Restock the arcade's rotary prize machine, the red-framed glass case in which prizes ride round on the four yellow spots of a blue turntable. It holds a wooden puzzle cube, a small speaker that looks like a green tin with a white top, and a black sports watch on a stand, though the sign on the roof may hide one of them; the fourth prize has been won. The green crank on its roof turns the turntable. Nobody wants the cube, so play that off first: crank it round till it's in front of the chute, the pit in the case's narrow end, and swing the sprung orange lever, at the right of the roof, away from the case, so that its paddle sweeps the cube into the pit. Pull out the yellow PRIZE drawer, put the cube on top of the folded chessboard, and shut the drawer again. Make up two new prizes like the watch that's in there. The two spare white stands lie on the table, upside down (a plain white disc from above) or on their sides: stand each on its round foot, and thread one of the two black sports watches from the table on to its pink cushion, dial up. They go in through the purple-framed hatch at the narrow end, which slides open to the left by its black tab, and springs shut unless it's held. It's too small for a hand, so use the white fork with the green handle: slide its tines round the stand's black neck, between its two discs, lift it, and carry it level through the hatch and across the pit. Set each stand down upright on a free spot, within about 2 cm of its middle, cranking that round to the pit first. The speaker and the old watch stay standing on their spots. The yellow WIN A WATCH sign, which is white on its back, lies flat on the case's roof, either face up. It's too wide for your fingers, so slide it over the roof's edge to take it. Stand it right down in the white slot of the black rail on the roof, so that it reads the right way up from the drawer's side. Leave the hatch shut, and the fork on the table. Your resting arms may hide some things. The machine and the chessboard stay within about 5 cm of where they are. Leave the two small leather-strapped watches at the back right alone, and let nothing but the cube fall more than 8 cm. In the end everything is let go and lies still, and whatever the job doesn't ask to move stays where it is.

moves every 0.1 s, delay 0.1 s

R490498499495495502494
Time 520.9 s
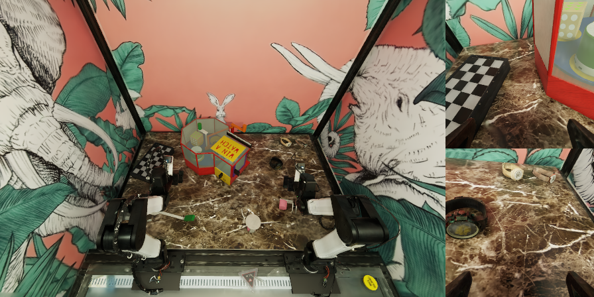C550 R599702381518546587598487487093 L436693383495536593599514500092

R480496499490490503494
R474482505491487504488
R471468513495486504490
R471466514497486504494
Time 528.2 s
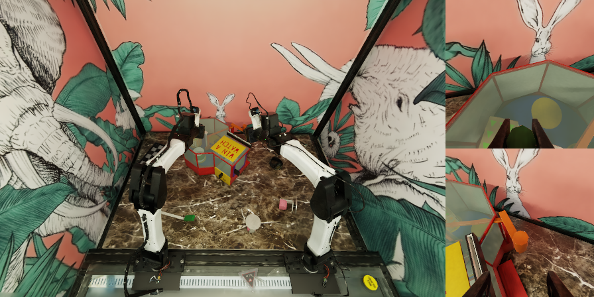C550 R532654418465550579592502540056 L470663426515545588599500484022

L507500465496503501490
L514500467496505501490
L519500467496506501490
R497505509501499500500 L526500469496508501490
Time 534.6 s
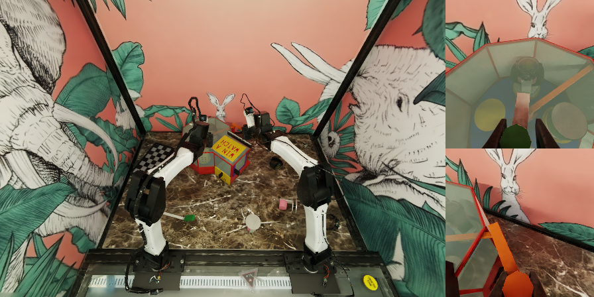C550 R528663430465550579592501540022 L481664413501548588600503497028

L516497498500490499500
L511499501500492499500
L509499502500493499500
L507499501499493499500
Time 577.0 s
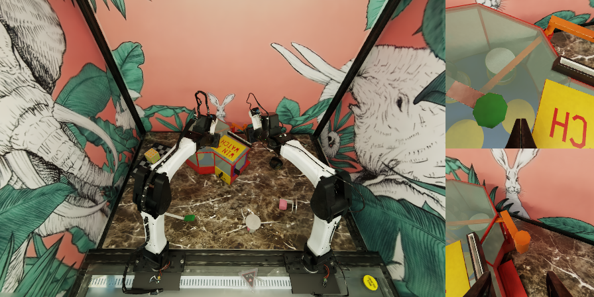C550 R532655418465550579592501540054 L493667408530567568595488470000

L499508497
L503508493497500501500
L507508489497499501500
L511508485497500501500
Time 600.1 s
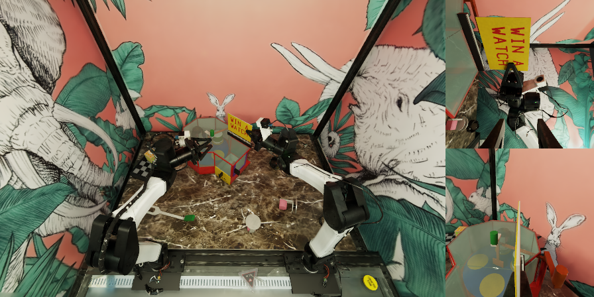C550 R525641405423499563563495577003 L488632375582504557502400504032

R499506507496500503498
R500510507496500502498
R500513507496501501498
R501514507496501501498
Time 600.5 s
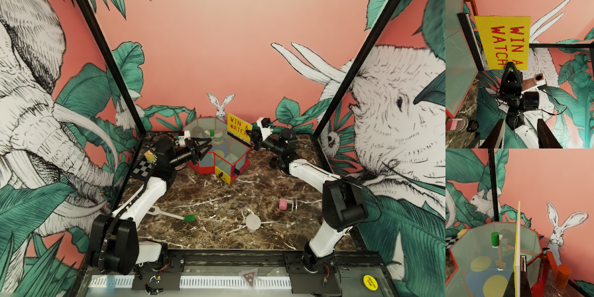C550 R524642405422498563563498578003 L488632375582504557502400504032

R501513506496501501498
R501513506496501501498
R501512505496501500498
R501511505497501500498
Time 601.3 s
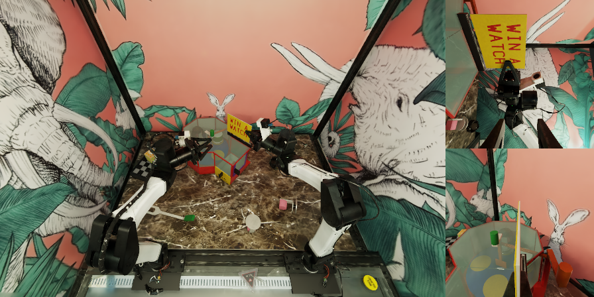C550 R524645406422499563563500578003 L488632375582504557502400504032

R501503502
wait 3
R502498500
R504496499501500501498
R506495499
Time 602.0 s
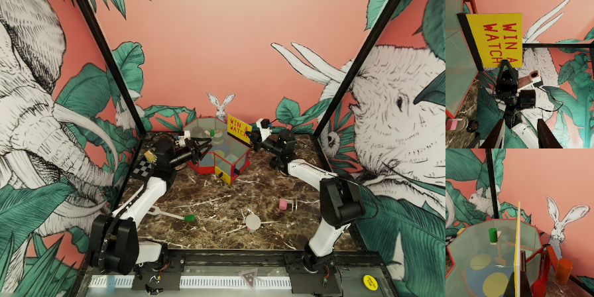C550 R525645407423499564564501577003 L488632375582504557502400503032

R508494499501501502498
R505494498
R502493497
R501493497
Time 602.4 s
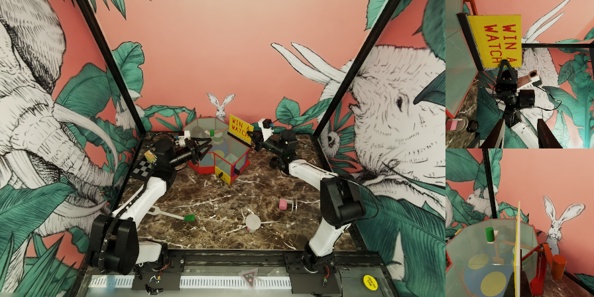C550 R527646407423499564564502577003 L488632375582504557502400503032

R501492497
R501492497
R501492497
R501493497
R501492497
R501493498
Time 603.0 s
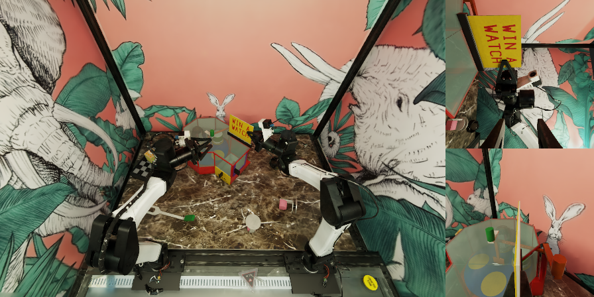C550 R527646407423499564564502577003 L488632375582504557502400503032

R500493498
R500494498
R500496499
R500498499
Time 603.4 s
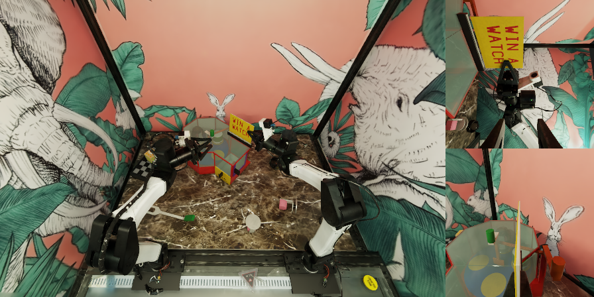C550 R527644406424498564564502576003 L488632375582504557502400503032

hold
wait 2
R499498499503499502498
R499496499505499503498
R499500499504499504498
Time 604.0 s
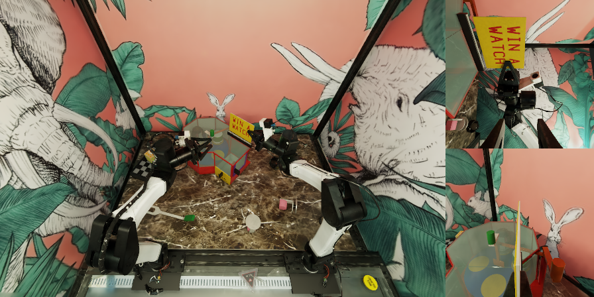C550 R527642406423494564564500577003 L488632375582504557502400503032

R500507500502499503498
R499510502
R499511503
R499513504
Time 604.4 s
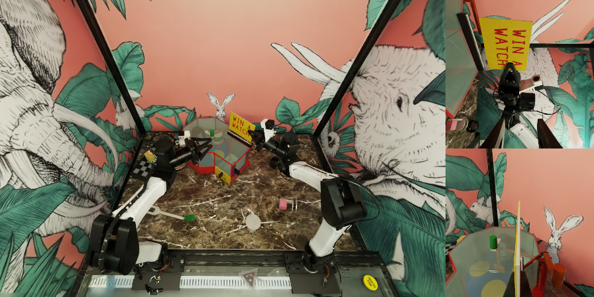C550 R527641405423490563563499577003 L488632375582504557502400503032

R499517505
R499522505497500500498
R499525506496500499498
R499527506495500499498
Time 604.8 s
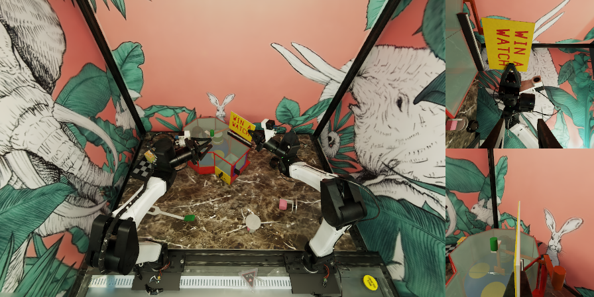C550 R527642405423489563563499577003 L488632375582504557502400503032

R499527506494500497498
R499527506493501496498
R499526506493501496498
R499527506493501496498
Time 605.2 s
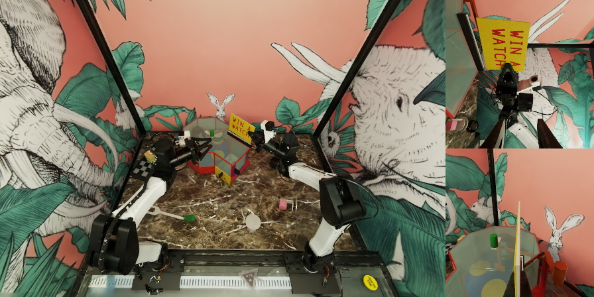C550 R527644405423491563563500578003 L488632375582504557502400503032

R499526506494500495498
R498524505494500495498
R499523505495500496498
R499521505495501497498
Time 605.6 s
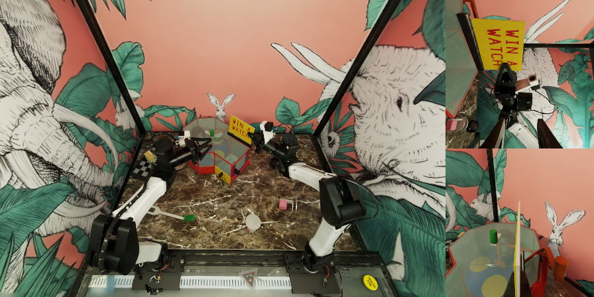C550 R527645405423494563563500578003 L488632375582504557502400503032

R499519505496501497498
R499519505496501497498
R499518505496500498498
R498517504495500498498
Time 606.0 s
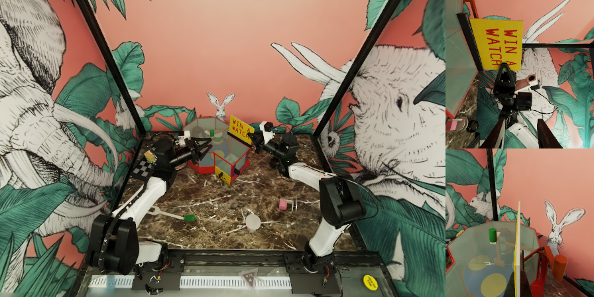C550 R527648406423496563564500577003 L488632375582504557502400503032

R499512503496500499498
R499503501
R500503501
R500503501
R500503501
R500502501
R500503500
R500502500
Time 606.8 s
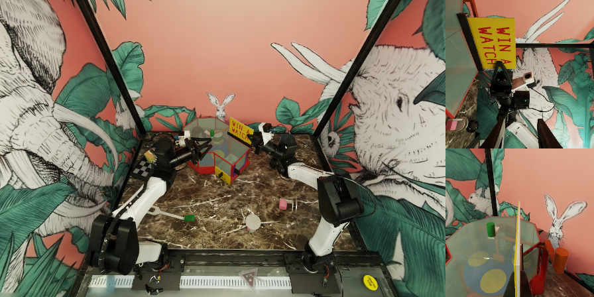C550 R527649406423497563563501577003 L488632375582504557502400503032

R500502500
R500502500
R500502500
R500502500500500500528
R500502500500500500528
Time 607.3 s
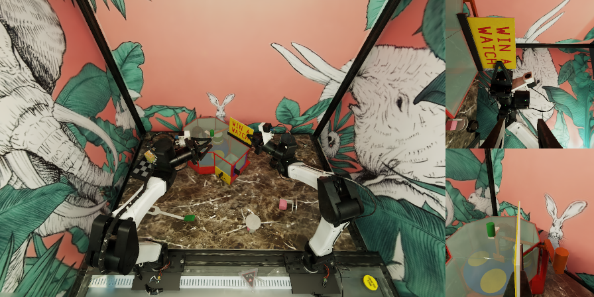C550 R527651406423499564563502577019 L488632375582504557502400503032

R500500500500500500520
R500493499503500501500
R500490499504500501500
R500490499504500501500
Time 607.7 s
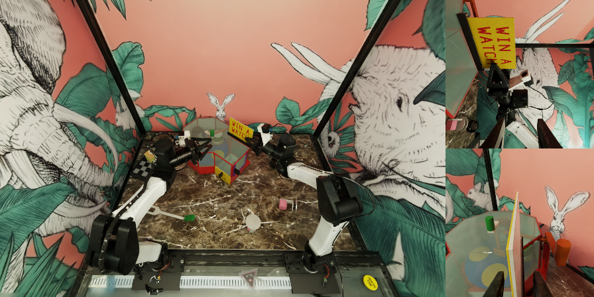C550 R527653406423501564564504577029 L488632375582504557502400503032

R509491489504499501500
R518492478504497500500
R527500471501497498500
R531499468499498497500
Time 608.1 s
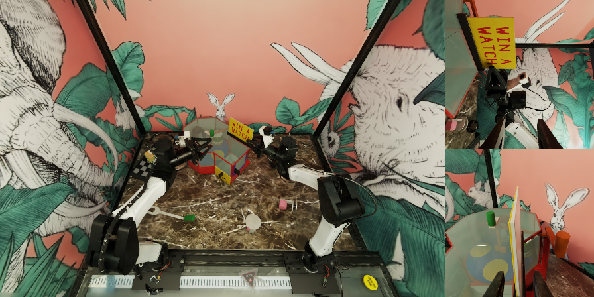C550 R532656403423503563564505577029 L488632375582504557502400503032

R522496474500498497500
R518506473495497493500
R517517472491496488500
R517524469488496483507
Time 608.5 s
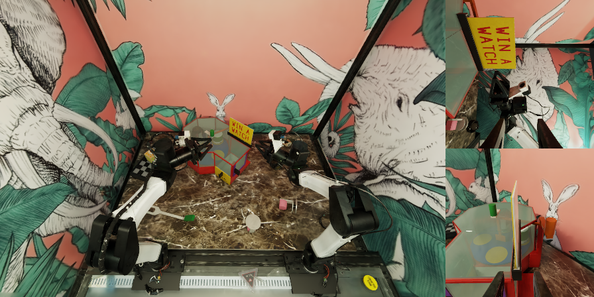C550 R539656396423508563564503577029 L488632375582504557502400503032

R516525468486495479507
R513526468485494477508
R512526469485494476505
R513523470486494475507
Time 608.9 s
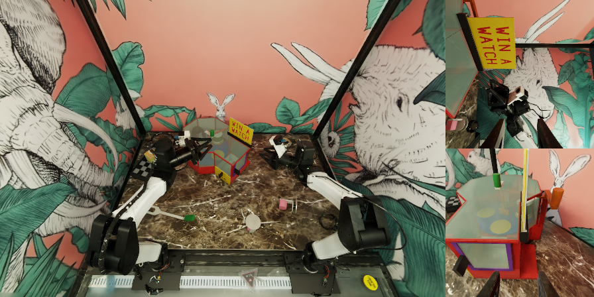C550 R544664388425531559561499579040 L488632375582504557502400503032

R515522470486495474505
R516522470486495474507
R517521470486495474505
R517521469486496474507
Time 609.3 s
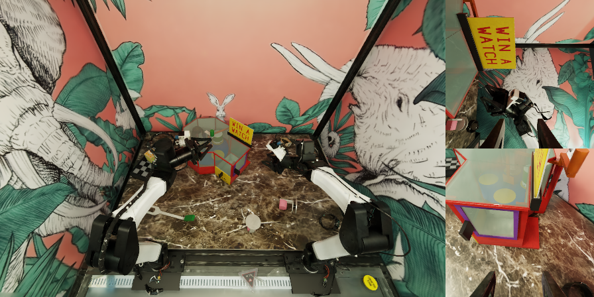C550 R548670382433555550557494582048 L488632375582504557502400503032

R518521469486496473505
R517521469485496473507
R516521469485495473505
R516523469484495474507
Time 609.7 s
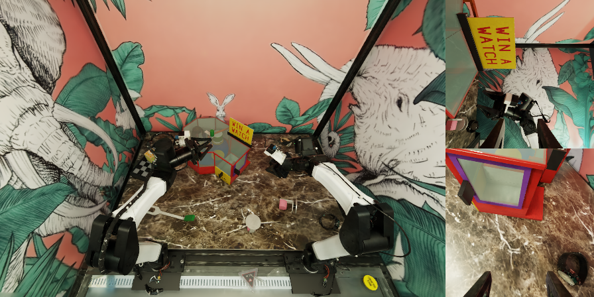C550 R553676376448575542553489584056 L488632375582504557502400503032

R517526469483496474505
R518526469483496473507
R518523470484497473505
R519521471484497473507
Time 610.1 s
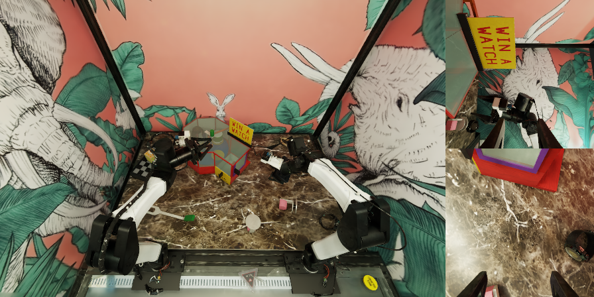C550 R557685368470591527545489588066 L488632375582504557502400503032

R519520471484497474505
R520519471484497474507
R520519471484497474505
R520518471484497473500
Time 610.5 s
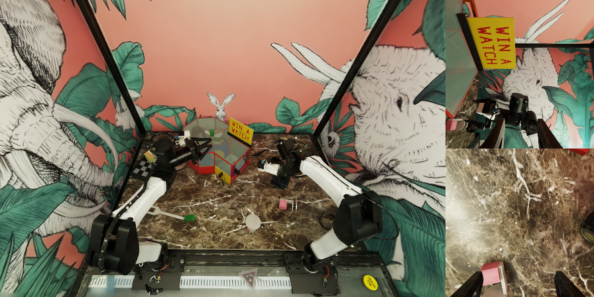C550 R561691362490598516540489591073 L488632375582504557502400503032

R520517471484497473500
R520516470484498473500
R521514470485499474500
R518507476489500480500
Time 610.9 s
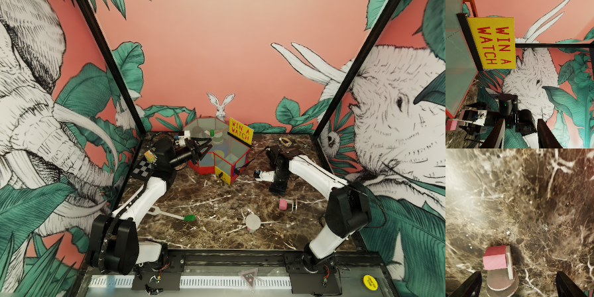C550 R565699355515599502533493594073 L488632375582504557502400503032

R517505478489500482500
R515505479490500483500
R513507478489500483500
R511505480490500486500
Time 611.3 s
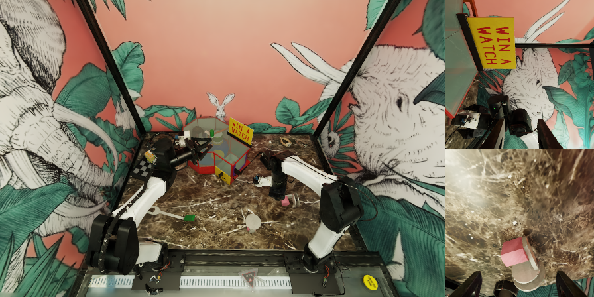C550 R568703352528596497531494595073 L488632375582504557502400503032

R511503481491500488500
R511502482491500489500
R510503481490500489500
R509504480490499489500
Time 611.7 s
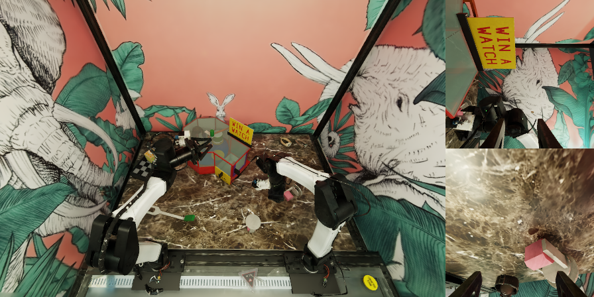C550 R568704351534594494530495595073 L488632375582504557502400503032

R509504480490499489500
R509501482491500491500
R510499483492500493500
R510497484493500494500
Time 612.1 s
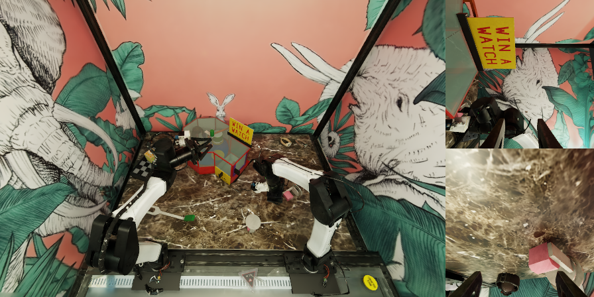C550 R569706349538592492529496596073 L488632375582504557502400503032

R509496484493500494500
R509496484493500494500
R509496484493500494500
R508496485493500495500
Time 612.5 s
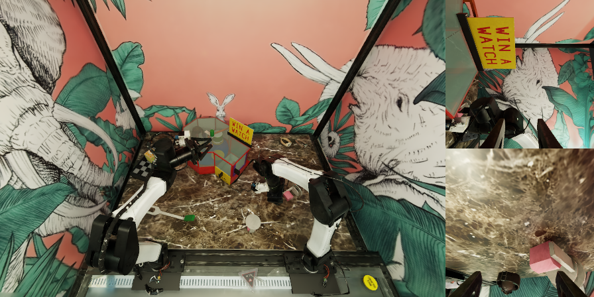C550 R570706348540591490529498596073 L488632375582504557502400503032

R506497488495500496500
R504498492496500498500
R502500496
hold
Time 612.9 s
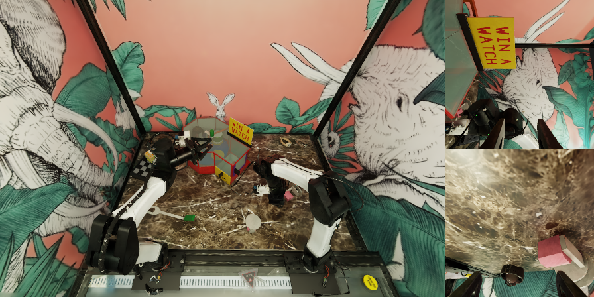C550 R571705345542590487529501596073 L488632375582504557502400503032

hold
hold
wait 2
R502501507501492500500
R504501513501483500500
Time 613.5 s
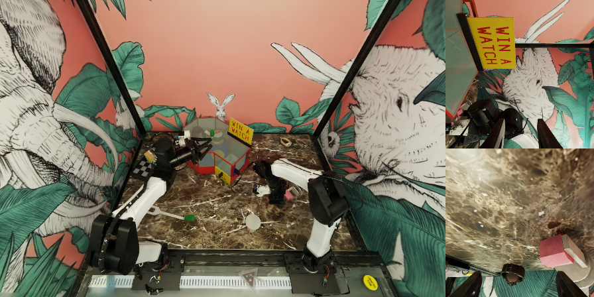C550 R571705345543589486528501596073 L488632375582504557502400503032

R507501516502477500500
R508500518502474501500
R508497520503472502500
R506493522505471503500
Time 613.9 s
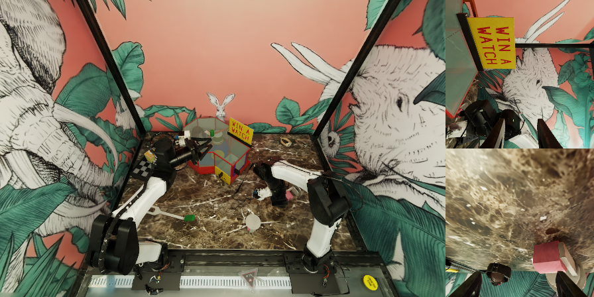C550 R573708347546589493506505600073 L488632375582504557502400503032

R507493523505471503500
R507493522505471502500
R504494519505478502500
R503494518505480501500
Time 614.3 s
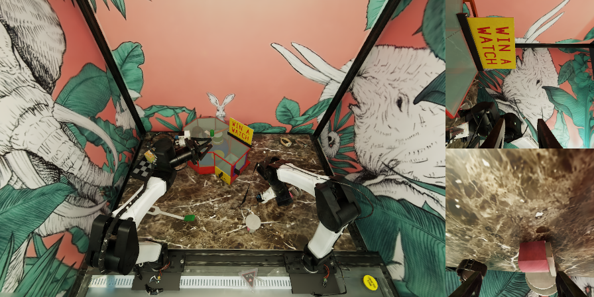C550 R575708350544589505479505598073 L488632375582504557502400503032

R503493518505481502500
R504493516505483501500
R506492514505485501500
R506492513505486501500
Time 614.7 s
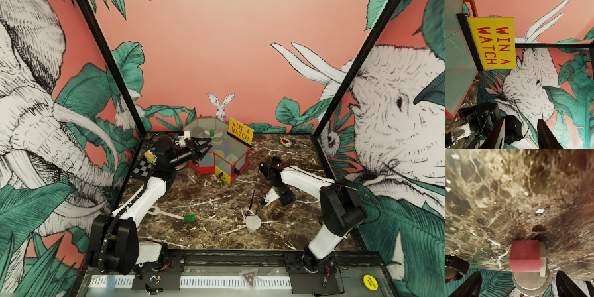C550 R576708352543590511466505594073 L488632375582504557502400503032

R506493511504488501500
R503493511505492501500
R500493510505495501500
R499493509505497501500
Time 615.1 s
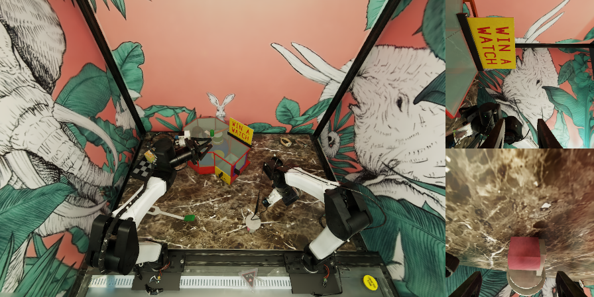C550 R578708352542590514458506591073 L488632375582504557502400503032

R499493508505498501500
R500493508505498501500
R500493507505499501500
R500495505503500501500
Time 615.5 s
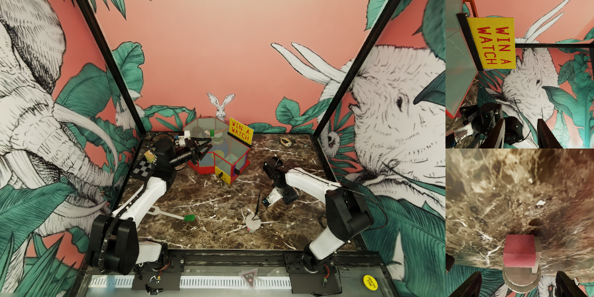C550 R578706354541590518456502590073 L488632375582504557502400503032

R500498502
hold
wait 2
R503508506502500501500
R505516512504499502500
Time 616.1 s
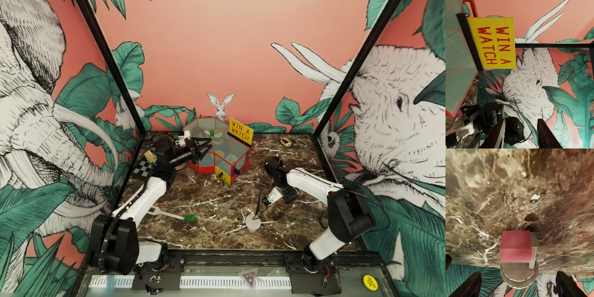C550 R578706355540589519457500590073 L488632375582504557502400503032

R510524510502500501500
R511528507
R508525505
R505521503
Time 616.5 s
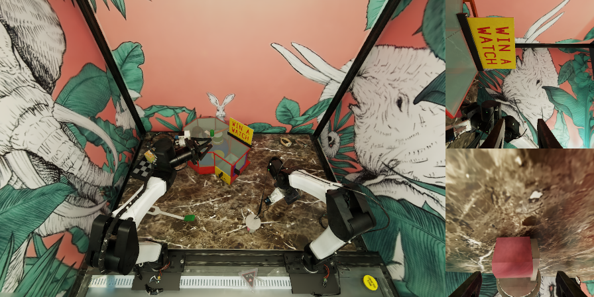C550 R582713356540589520458499591073 L488632375582504557502400503032

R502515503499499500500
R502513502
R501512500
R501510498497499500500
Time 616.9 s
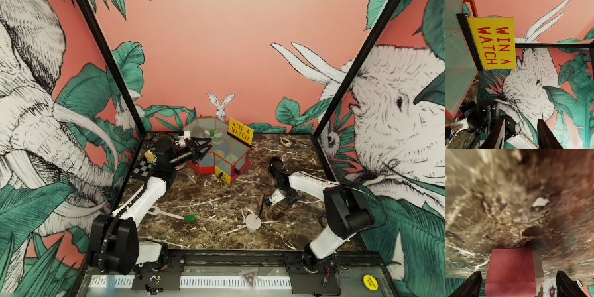C550 R583715357540589521457498590073 L488632375582504557502400503032

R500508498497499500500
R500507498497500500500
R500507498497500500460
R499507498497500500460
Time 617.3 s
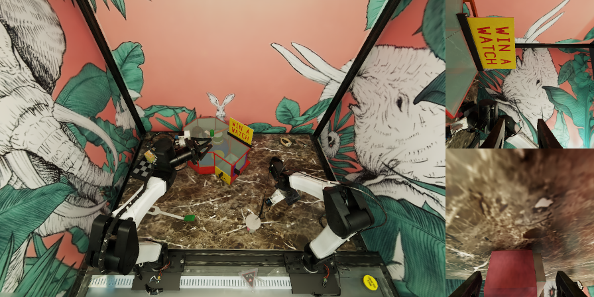C550 R583715357540589521457499590050 L488632375582504557502400503032

R499505498498500500477
R499504498498500500490
R499504498498500500490
R499504498498500500490
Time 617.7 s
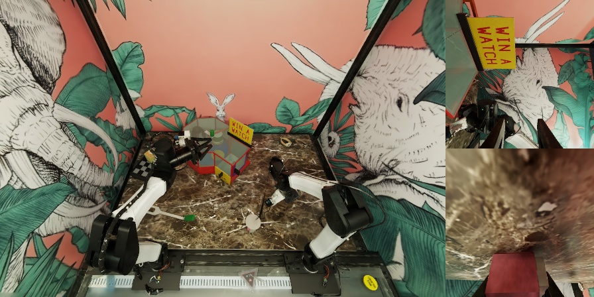C550 R583715357541589520457499590043 L488632375582504557502400503032

R498493497498500501490
R496482496497500503490
R496476503500502508490
R497472511505505512490
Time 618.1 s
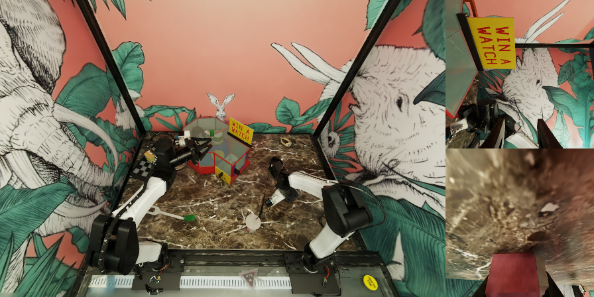C550 R583714357539591517457501590043 L488632375582504557502400503032

R502474519509509516490
R504477522512511519490
R505480525513512521490
R504481528514512523490
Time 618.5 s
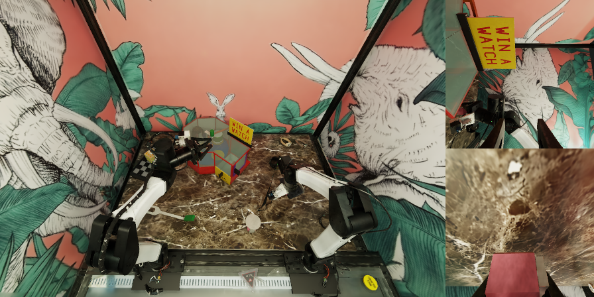C550 R586711361527595517470491595043 L488632375582504557502400503032

R502479532516512523490
R501477535517513524490
R500476536518513524490
R501476536518514524490
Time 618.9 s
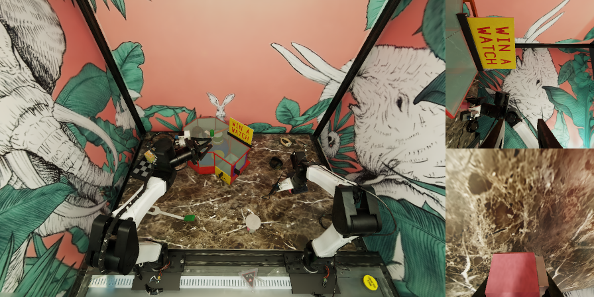C550 R590709367510597522487479597043 L488632375582504557502400503032

R502476536518514524490
R502476537518514524490
R502476538518514524490
R502477538518514524490
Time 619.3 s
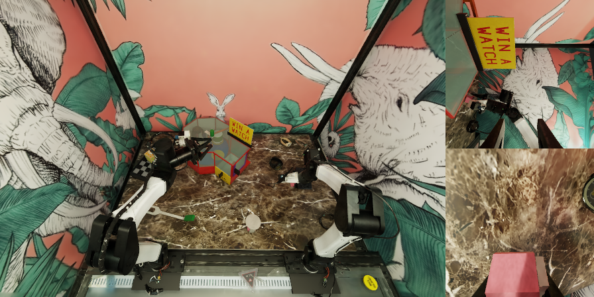C550 R594706374495594533508468594043 L488632375582504557502400503032

R503478538517514524490
R504477538517514524490
R505475539518514524490
R505474540518514524490
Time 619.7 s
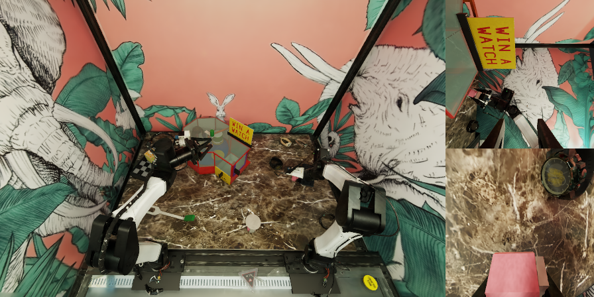C550 R597705382482588543530463588043 L488632375582504557502400503032

R506474539518514524490
R507473540519514524490
R508472539519514524490
R508472538519514523490
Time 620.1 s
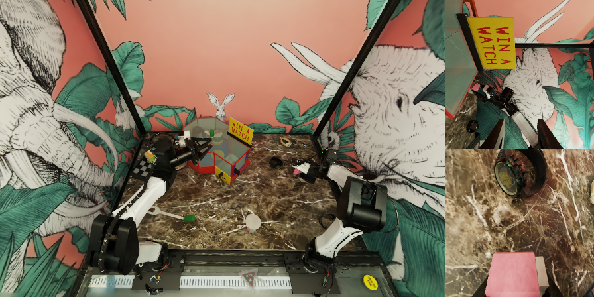C550 R603702391473577558554463575043 L488632375582504557502400503032

R508471537519514523490
R508471536519513524490
R509473534518513524490
R509474532518513524490
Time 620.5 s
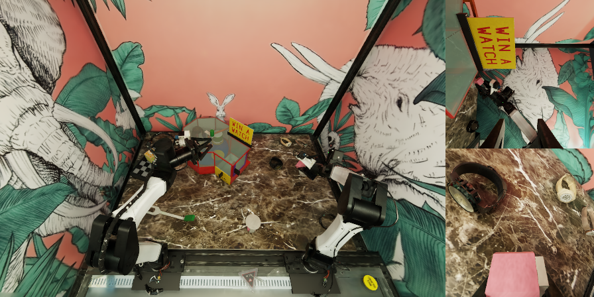C550 R607699398469565569570467563043 L488632375582504557502400503032

R509472531518513524490
R510470531518513524490
R511469532519513523490
R512468531519513523490
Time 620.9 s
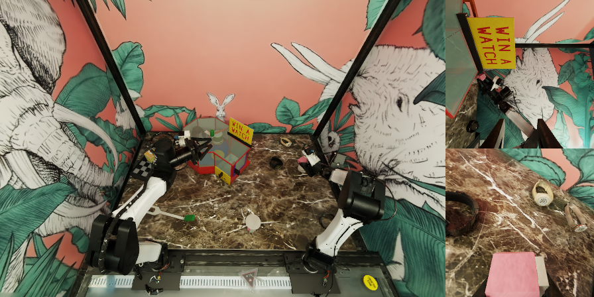C550 R611698405469551580585479547043 L488632375582504557502400503032

R511469529519513522490
R511469528519513522490
R510473525518511519490
R509477522517509516490
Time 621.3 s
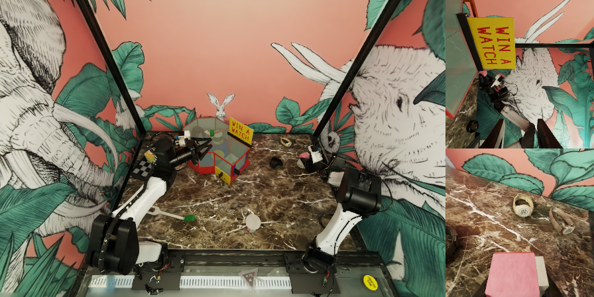C550 R615698411472537588594494533043 L488632375582504557502400503032

R506482516514506511490
R503484511511504506490
R502484508509502503490
R502485506508501501490
